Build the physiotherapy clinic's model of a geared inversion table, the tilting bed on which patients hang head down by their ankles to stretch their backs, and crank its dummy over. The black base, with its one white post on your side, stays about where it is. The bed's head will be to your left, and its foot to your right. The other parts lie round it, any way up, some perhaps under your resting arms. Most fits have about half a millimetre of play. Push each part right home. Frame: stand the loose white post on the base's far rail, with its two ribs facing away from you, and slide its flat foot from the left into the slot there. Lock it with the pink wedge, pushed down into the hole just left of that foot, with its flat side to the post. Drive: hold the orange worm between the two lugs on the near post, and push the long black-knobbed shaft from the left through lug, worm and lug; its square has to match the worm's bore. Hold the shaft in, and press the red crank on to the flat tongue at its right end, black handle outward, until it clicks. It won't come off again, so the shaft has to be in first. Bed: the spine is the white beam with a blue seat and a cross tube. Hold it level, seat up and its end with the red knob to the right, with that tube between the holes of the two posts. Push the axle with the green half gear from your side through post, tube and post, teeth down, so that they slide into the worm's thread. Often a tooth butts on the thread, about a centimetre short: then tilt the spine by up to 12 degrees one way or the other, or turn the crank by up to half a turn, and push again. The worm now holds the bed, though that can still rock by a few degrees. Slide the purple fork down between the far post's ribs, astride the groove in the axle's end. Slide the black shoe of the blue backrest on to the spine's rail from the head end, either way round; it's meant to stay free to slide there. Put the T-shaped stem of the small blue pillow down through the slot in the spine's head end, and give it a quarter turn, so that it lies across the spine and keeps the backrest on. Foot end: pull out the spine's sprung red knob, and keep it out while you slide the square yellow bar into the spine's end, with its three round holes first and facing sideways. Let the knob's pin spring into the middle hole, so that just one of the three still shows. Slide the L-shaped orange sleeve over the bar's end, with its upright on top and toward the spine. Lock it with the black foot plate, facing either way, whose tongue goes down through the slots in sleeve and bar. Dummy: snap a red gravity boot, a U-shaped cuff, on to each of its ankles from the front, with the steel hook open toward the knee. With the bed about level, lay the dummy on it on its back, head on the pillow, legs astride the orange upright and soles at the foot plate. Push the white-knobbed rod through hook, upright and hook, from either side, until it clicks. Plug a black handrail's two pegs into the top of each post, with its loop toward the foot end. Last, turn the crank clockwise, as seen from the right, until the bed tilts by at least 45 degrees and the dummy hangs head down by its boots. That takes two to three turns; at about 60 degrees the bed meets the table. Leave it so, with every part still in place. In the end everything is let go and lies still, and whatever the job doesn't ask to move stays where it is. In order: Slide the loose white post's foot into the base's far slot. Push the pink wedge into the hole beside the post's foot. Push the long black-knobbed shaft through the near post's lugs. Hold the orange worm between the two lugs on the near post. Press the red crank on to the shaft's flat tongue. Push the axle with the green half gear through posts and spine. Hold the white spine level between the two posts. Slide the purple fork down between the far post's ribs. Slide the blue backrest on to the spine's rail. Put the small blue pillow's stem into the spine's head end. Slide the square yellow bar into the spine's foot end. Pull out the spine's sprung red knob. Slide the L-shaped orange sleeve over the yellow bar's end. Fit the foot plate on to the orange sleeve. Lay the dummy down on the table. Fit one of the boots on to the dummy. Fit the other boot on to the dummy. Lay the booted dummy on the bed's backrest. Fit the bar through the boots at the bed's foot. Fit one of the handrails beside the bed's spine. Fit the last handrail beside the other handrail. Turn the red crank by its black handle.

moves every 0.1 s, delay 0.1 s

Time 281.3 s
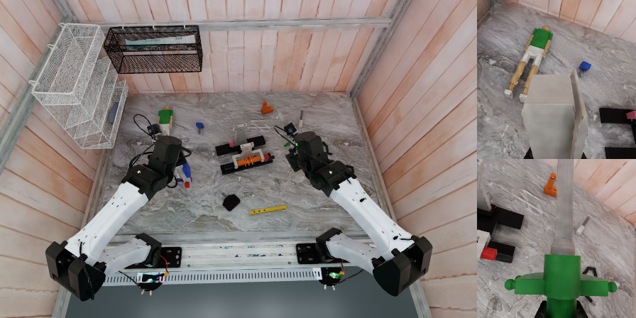C561 R545688360496561579587463533020 L440687361486556582594481528024

R462508479502520524490 L545441535544488465490
R466510484503518521490 L542447529540487459490
R468510488503516519490 L539453524537488455490
R475507491504514516490 L536460518534488452490
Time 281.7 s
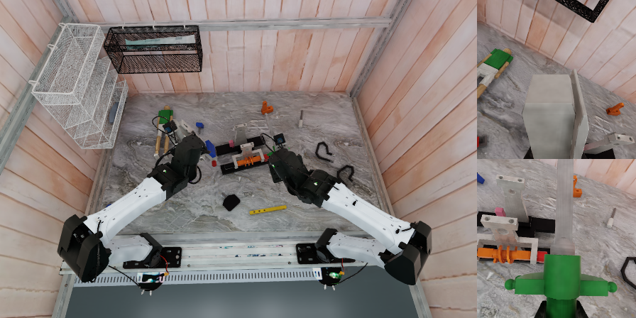C561 R530691351490561579595483525020 L457683371492534594585454524024

R480502494505512514490 L534466515532489450490
R490499499505510510490 L530472511529490448490
R496496503503508506490 L527477508527491446490
R499494506503507503490 L521479505525492446490
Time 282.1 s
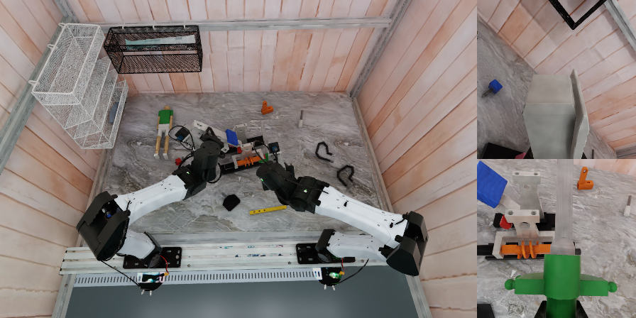C561 R524695347487560579597493521020 L469686376493521598567428520024

R499493506504506502490 L529476504527496442490
R499493506504505501490 L529476501526499445490
R500493506504505501490 L520480500522499451490
R499493506504505501490 L512480498519499458490
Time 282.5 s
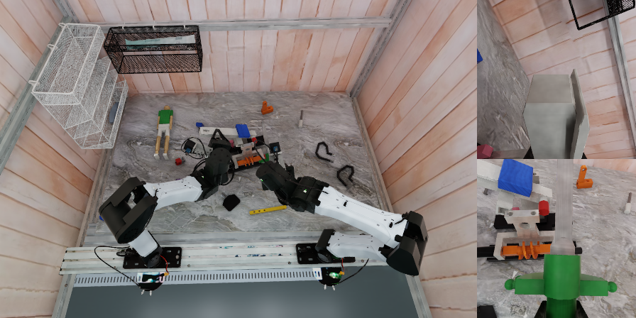C561 R524695347488560579598495519020 L477693379490511599532406514024

R499493506504505501490 L508479497517499463490
R499493506504504501490 L503474497514499473490
R499493506504504500490 L501471498511499481490
R499493506504504500490 L499470498509500486490
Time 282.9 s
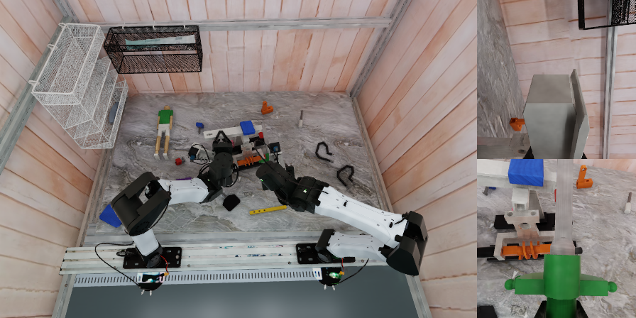C561 R524695347488560579598495519020 L480695380491506599510401507024

R499493506504504500490 L499471498509500488490
R499493506504504500490 L499471498509500489490
R499493506504504500490 L499471498509500489490
R499493506504504501490 L499471498509500489490
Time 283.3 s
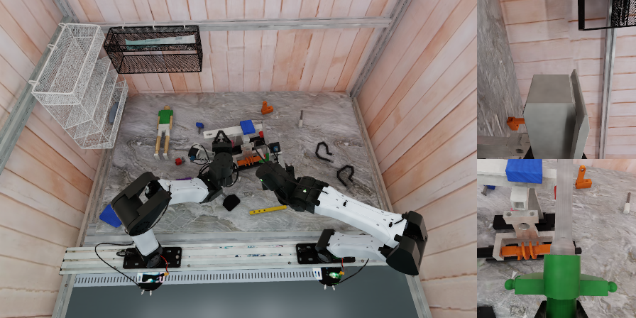C561 R524695347489560579598494518020 L480695380491506599508401507024

R498492505503503502490 L499471498509500489490
R498491504503502503490 L499471498509500490490
R497492503502501502490 L499471498509500489490
R497492503502501502490 L499472498508500490490
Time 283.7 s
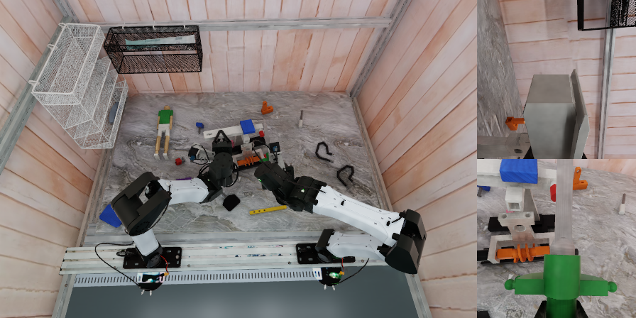C561 R525695348491559580598493516020 L480695380491505599507400506024

R497492502502501502490 L499474498507500491490
R497492502502501502490 L499474498507500491490
R497492502502501503490 L499474498507500491490
R497492502502501502490 L499474498507500491490
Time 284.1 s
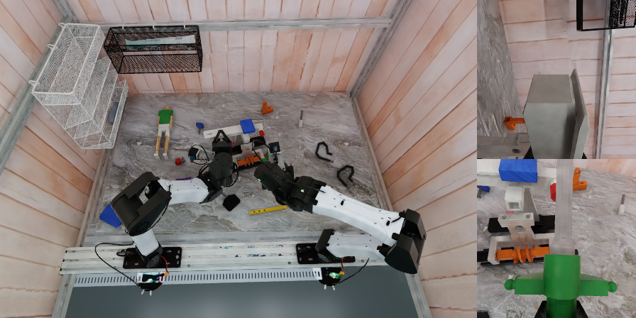C561 R524695348491559580599493516020 L480695380491505599507400506024

R497493502 L499474498507500491490
R497493502 L499474498507500492490
R498493502 L499474498507500492490
R498493502 L499474498507500492490
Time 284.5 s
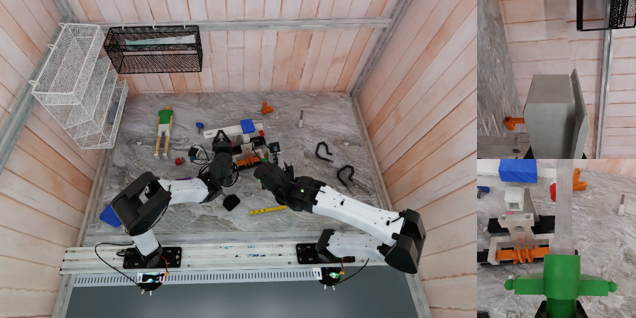C561 R524695348492559580599493515020 L480694380491505599506400506024

R497493502 L499474498507500492490
R497493502 L499474498507500492490
R497493502 L499475498507500492490
R497493502 L499478498506500493490
R497493502 L500485499504500495490
R498494502 L501492499502500497490
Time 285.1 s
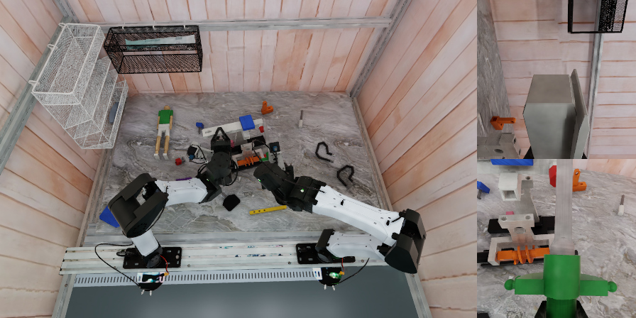C561 R524695348492558581599493515020 L480690379491501600501400501024

R499496501 L501495500
R499498501 L501495500
L501495500
L501494500
L501494500
L501495500
L501495500
L501495500
L501495500
L501495500
L501495500
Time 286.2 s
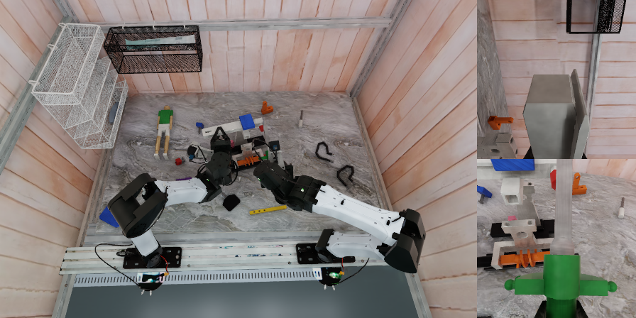C561 R524693348491557581599495515020 L480689380491500600500400500024

L500497499
hold
hold
hold
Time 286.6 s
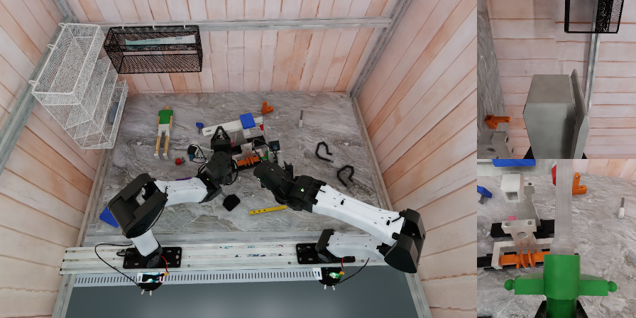C561 R524693348491557581599495515020 L480688380491500600499400500024

hold
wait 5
L500504500501500502490
L501506500502500503490
L500510501504500504490
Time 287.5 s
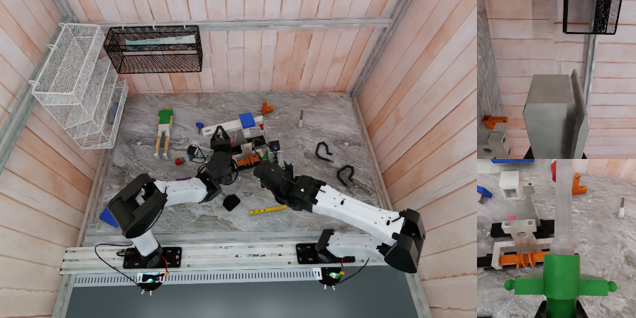C561 R524693348491557581599495515020 L480687379491498600498400498024

L500517501505499506490
L500524502505499507490
L500524502506499508490
L499519502506499507490
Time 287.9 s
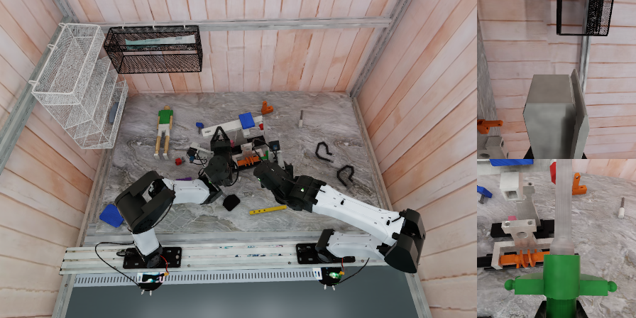C561 R524693348491557581599495515020 L480689379490492599499400492024

L499514502506499505490
L499513502505499505490
L499516502503500505490
L499520502501500505490
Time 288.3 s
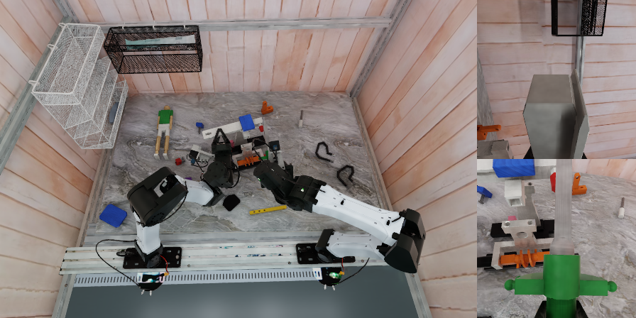C561 R524693348491557581599495515020 L480691379489485598501401485024

L499523502499500505490
L500521502498501505490
L500520502498501505490
L500517503498501505490
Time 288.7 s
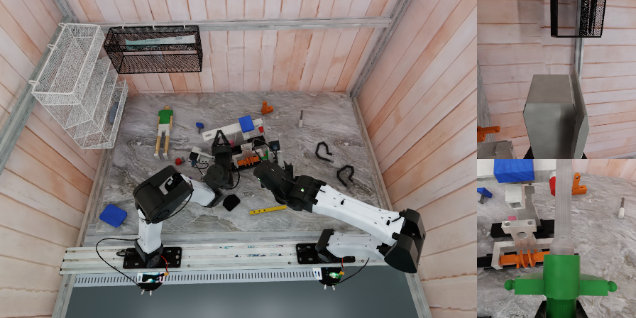C561 R524693348491557581599495515020 L479693379488483598500401483024

L501517503497501505490
L502517503497501506490
L502517503497501506490
L501517503497501506490
L501518504497501506490
L501518503497501506490
L502518503497501506490
L502518503497501506490
L501518503497501506490
L501517503497501506490
L501517503497501506490
L501517503497501506490
L499512503497502505490
L497508503498503503490
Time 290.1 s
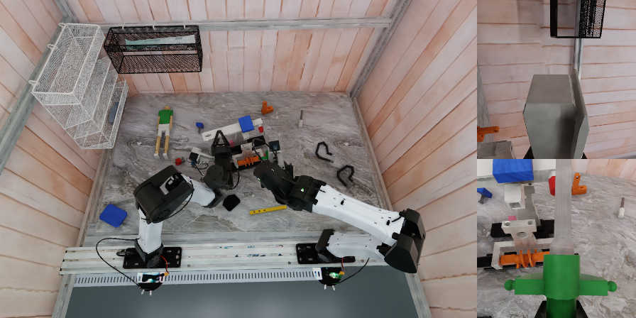C561 R524693348491557581599495515020 L479693379488483598499402482024

L499509503497503503490
L500510504496503503490
L501511504496503504490
L501512504495503505490
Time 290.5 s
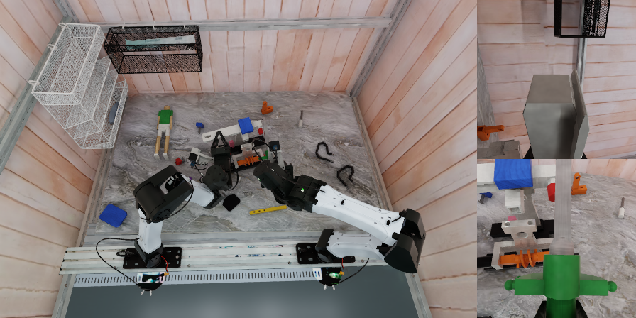C561 R524693348491557581599495515020 L479695379489484598500401484024

L502507503496502504490
L502503502497501502490
L502500502
L501499501
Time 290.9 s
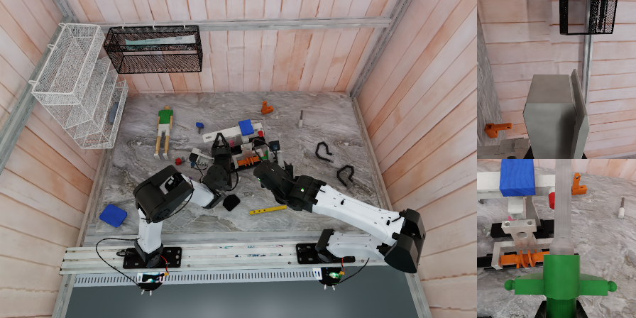C561 R524693348491557581599495515020 L479697379491487599502401487024

L503504502498500502490
L505510502497499504490
L504504501498499503490
L503497501500500501490
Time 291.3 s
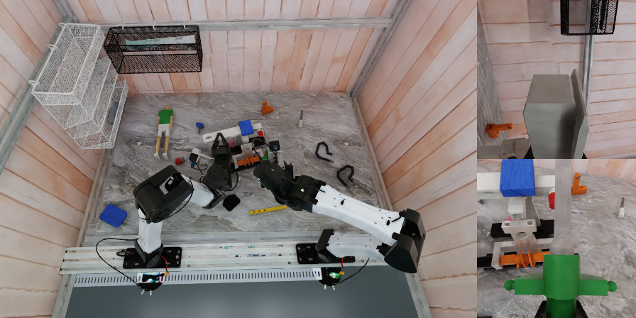C561 R524693348491557581599495515020 L479697379490487599502401487024

L503498501
L503499501
L503499501
L503499501
L503499501
L503499501
L503499501
L503499501
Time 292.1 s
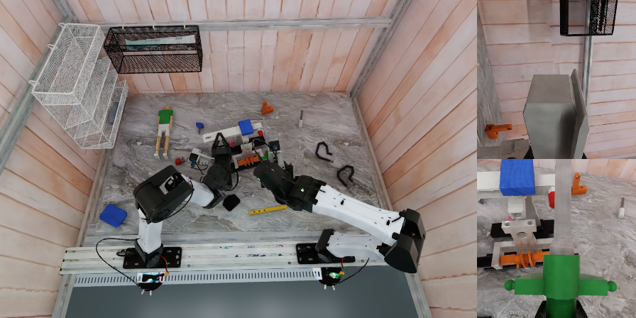C561 R524693348491557581599495515020 L479697379490487599503401487024

L503500501
L502501500
L502501500
L502501500
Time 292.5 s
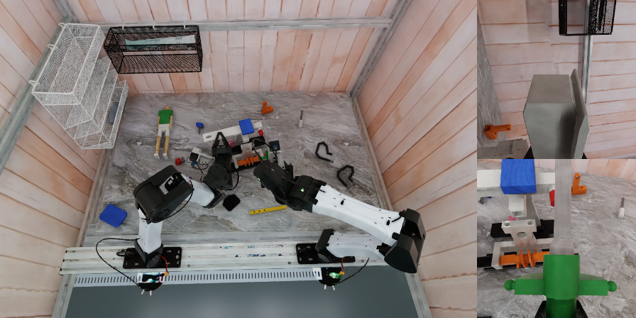C561 R524693348491557581599495515020 L480697380490487599503401487024

hold
hold
hold
hold
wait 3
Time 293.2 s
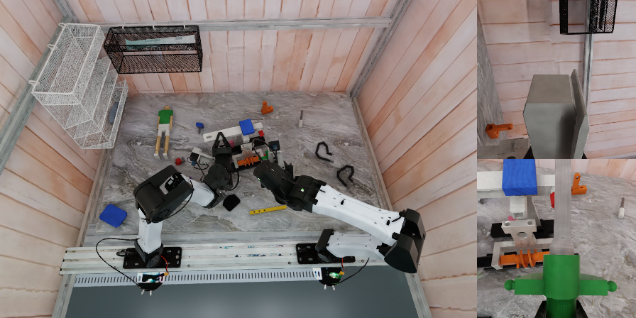C561 R524693348491557581599495515020 L480697380490487599504401488024

hold
L500501497
L501502495500501499490
L501502494
L499503494
L497503495500500498490
L496503495
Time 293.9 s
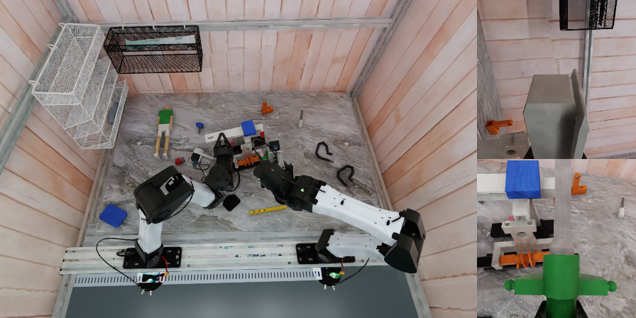C561 R524693348491557581599495515020 L481697379492487599504401488024

L496504496497499498490
L496505497495499497490
L496504499494499497490
L496503500494499496490
L495504501493499496490
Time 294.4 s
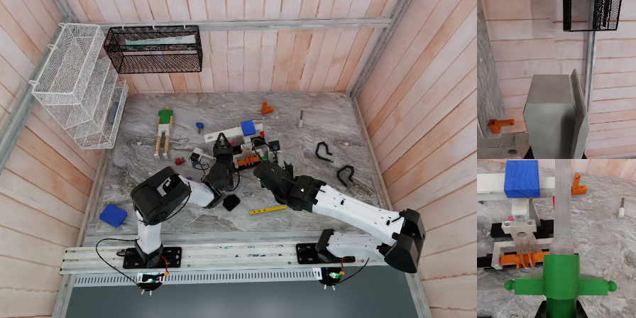C561 R524693348491557581599495515020 L481697379491491599502400491024

L495505502493498496490
L495505502493498497490
L495505503493498497490
L493511502494498498490
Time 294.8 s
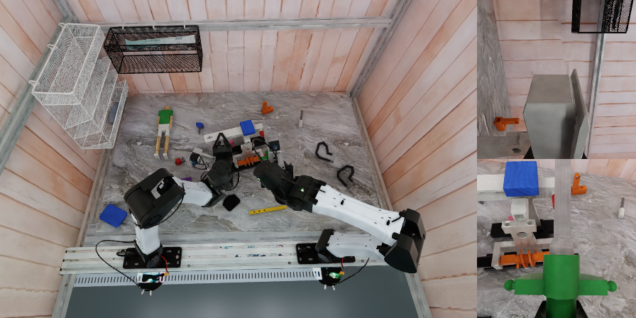C561 R524693348491557581599495515020 L481698379490497599500400497024

L492517502496498499490
L492519502497498499490
L492520501497498500490
L493522501497499501490
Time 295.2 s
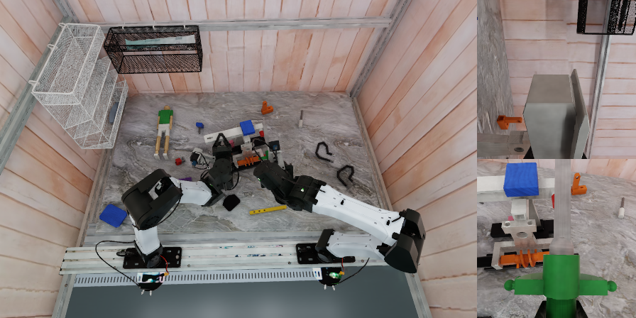C561 R524693348491557581599495515020 L480698379490500600498400500024

L493523501497499501490
L493524501498499501490
L493523501
L492521500
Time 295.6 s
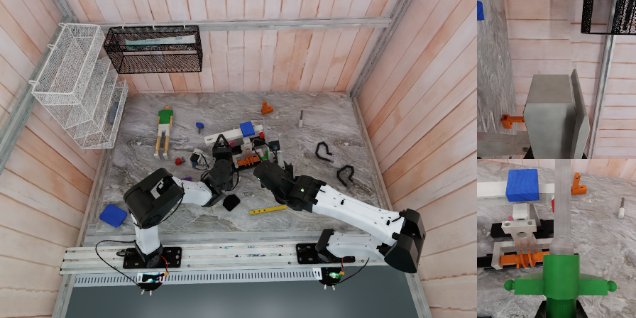C561 R524693348491557581599495515020 L480701379491501600498400501024

L492519500
L492519500
L493519501
L493518500
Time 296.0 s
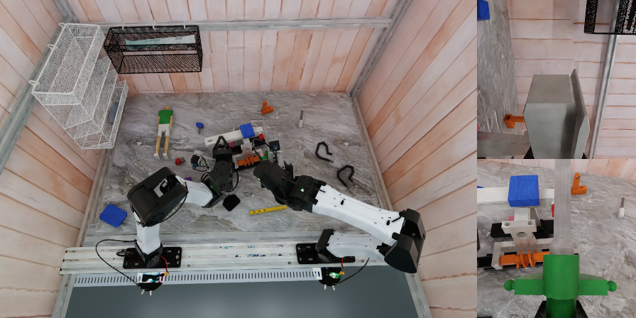C561 R524693348491557581599495515020 L480704379491501600498400500024

L492515500498498501490
L492513500499497501490
L492512500499497501490
L494508499
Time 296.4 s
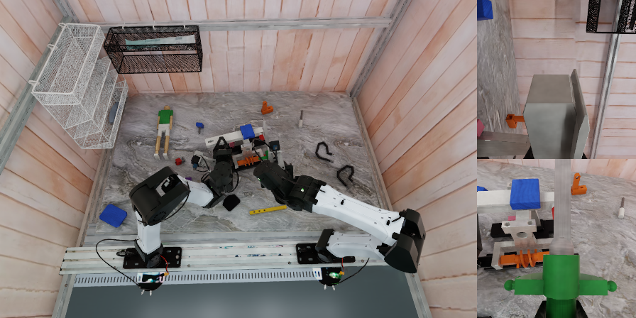C561 R524693348491557581599495515020 L481705380491501600498400501024

L497503498500498500490
L496503498
L494503499
L494503499
L494503499
L494503499
L494503499
L495503499
L496503499
L496503499
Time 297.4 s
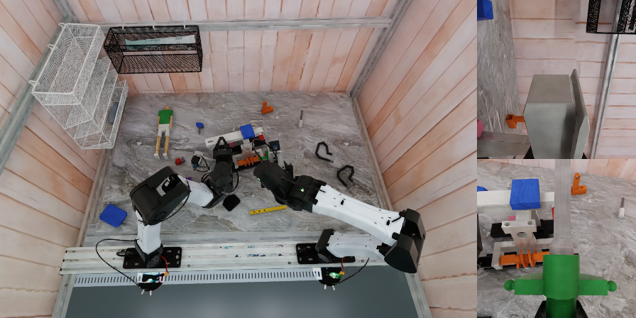C561 R524693348491557581599495515020 L481705380491501600498400501024

L496504499
L496504499
L496504499
L496504499
R497506492496498500490 L498505500
R494513484492496500490 L500505501499500501490
R498520469487493499490 L500505501498500501490
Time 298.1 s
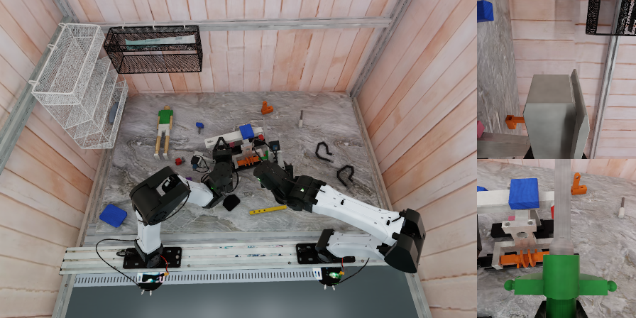C561 R523694348491558581599495515020 L480705379491500600497400500024

R503526458482491497490 L498506501
R504537451476491494490 L497506501498499501490
R505546448472492491490 L497507501498499501490
R494545463475495493490 L497507501
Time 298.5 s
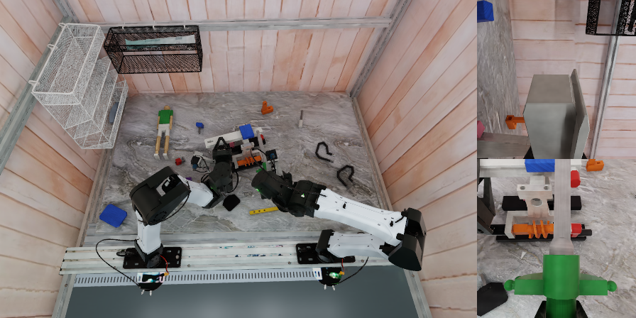C561 R522699338485569571597496524020 L480705379491500600497400500024

R484540478479497496490 L497506501
R484532492485500498490 L497507501
R486524499489501500490 L498506500
R493513499493501501490 L498505500
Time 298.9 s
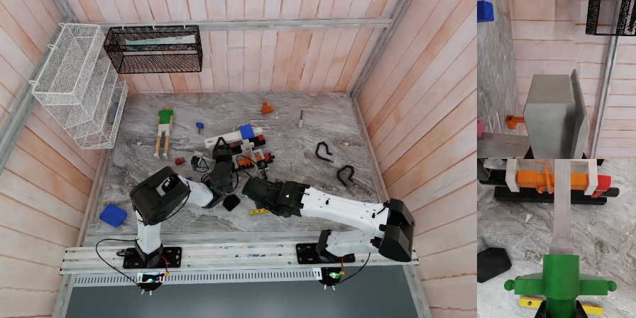C561 R518711332489581557596494528020 L480705379491500600498400500024

R498505497496500501490 L499504500
R501501496497499501490 L499504500
R501501497 L499504500
R501501497 L499504500
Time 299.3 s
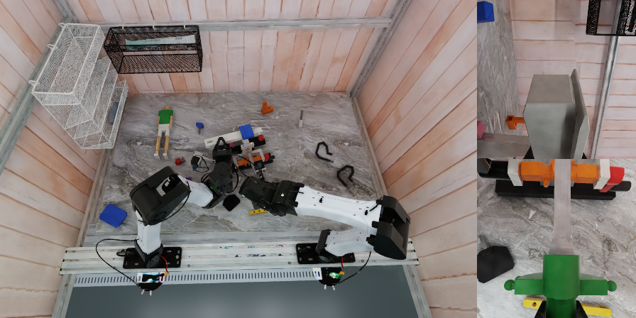C561 R516713332489583555596494528020 L480705379490501600498400500024

R502500497 L499503500
R502501497 L499503500
R503501497 L500502500
R503501497
